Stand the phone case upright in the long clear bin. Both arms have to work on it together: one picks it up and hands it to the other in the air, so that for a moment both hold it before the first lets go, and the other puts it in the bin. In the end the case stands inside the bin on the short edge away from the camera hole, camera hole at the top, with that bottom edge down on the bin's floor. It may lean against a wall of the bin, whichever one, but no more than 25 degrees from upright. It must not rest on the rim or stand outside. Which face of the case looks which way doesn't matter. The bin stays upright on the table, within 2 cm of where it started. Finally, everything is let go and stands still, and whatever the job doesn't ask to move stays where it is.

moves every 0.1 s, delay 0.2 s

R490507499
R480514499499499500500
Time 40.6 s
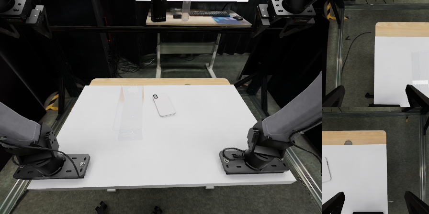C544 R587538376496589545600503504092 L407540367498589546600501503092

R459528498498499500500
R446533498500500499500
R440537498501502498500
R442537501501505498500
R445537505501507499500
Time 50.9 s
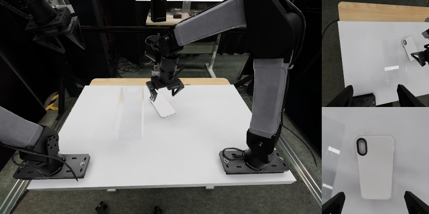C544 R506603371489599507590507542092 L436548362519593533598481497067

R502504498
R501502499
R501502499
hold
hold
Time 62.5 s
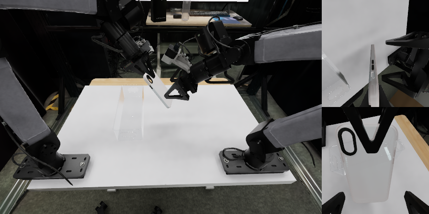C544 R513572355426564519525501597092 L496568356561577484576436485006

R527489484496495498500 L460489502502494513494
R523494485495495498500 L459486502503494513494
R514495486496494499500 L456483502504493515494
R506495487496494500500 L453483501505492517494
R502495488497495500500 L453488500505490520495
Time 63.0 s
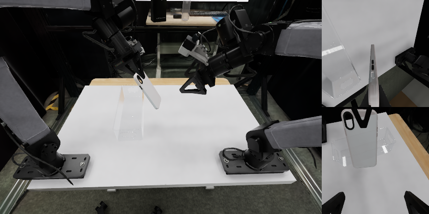C544 R522569354427566518525501597092 L484568357551585487585448492006

R501495490497496501500 L455491499505489522494
R501494492497497501500 L462497497505488522495
R501494493498497501500 L466502498505486523494
R501495494498498501500 L470514498505488518494
R501498495 L473523497503491513495
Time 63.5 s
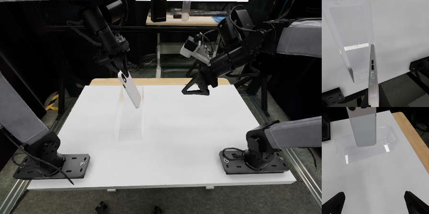C544 R522568353426566515522502597092 L472568357533594496595467499006

R501500497 L477527498502493509495
L486517505504495505494
L493511509506497502494
L494509510506497500495
L493509508506497500494
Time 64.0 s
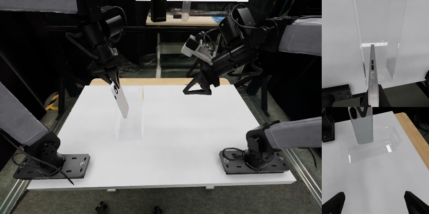C544 R523568351426566513521504598092 L466578353522597494598479504006

L494508508505497501495
L495505508505497501494
L496504509505498500495
L495505507505498501495
L495506506504498501494
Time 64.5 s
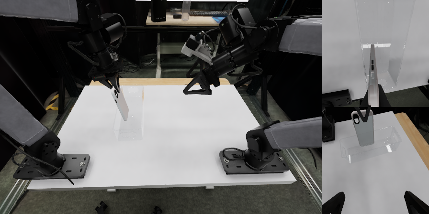C544 R523568351426566513521504598092 L465583354522597496598478504006

L495504506504498501495
L496501507504498500495
L496498507504498500495
L496497507504498501495
L496497505504498501495
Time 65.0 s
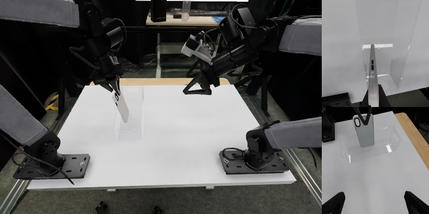C544 R523568351426566513521504598092 L465585354522597496597478505006

L496497505504498501495
L496497504503498501495
L497498503
L498500502
hold
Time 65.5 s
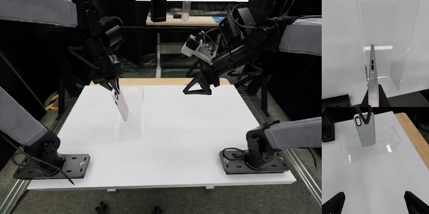C544 R523568351426566513521504598092 L464585355522598499598478505006

hold
hold
hold
L498502499501501499495
L496504497503501499495
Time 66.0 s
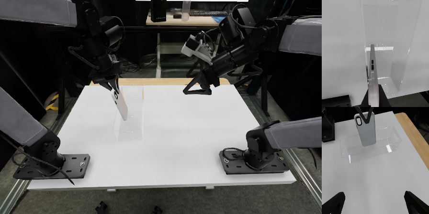C544 R523568351426566513521504598092 L464585355521598500598479506006

L496503497
hold
L501502502
L501505502
L500505501
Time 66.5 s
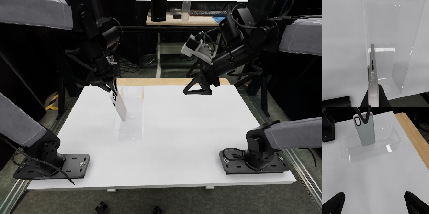C544 R523568351426566513521504598092 L463586355522598502597478506006

L500503500
L501502500
hold
L500502500500502500529
L500502500500502500529
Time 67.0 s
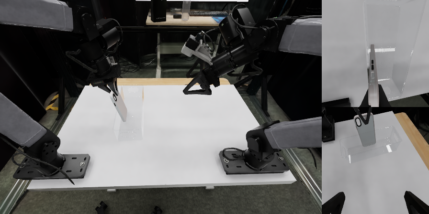C544 R523568351426566513521504598092 L463586355522597503597478506011

L500502500499502500519
L500501499
hold
hold
L498492499499500500512
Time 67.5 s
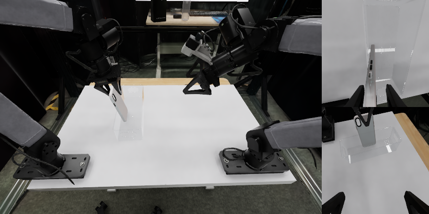C544 R523568351426566513521504598092 L462586355522597503597478505034

L496482499499500500512
L494468499500500500514
L492456498500500500508
L492457496499500500511
L491464492498501501507
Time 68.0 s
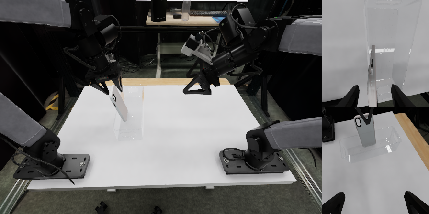C544 R523568351426566513521504598092 L461579357523597505597477504054

L492477489497501501500
L494486489497501501500
L496490491
L498489493
L499489494
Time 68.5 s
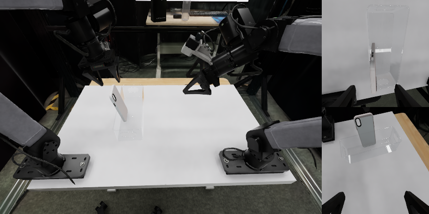C544 R523568351426566513521504598092 L459574356522598503598478504059

L499489495
L500490496
L500494497
L500498498
hold
